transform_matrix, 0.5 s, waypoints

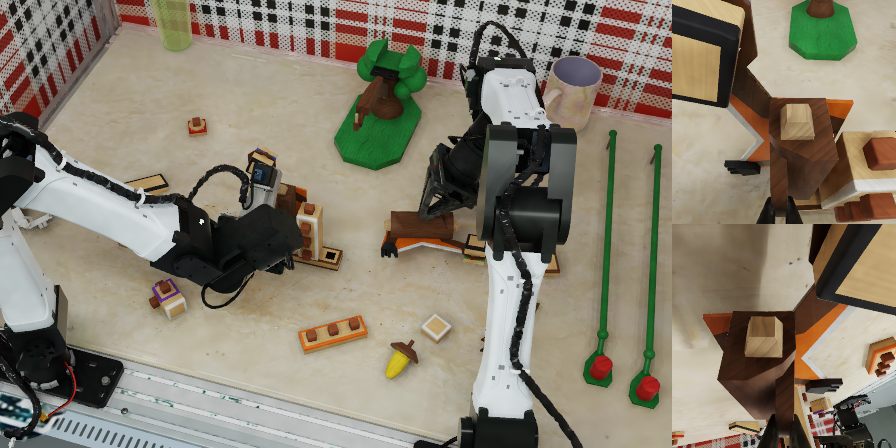R 353 -151 91, -30 43 -85, -95 -23 21, 8. L 262 65 92, 85 0 -52, -1 -100 -1, 8. Camera -397 -216 952, 62 17 -77, 27 -96 0
right matrix: 0.108 -0.949 -0.297 0.353 -0.872 -0.234 0.430 -0.151 -0.477 0.213 -0.853 0.091; gripper: 0.008
left matrix: 0.522 -0.013 0.853 0.262 -0.017 -1.000 -0.004 0.065 0.853 -0.012 -0.522 0.092; gripper: 0.008

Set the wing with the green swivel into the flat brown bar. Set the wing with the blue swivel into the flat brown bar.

right gripper: 0.000
left matrix: 0.503 -0.007 0.864 0.257 -0.005 -1.000 -0.005 0.054 0.864 -0.002 -0.503 0.083; gripper: 0.000
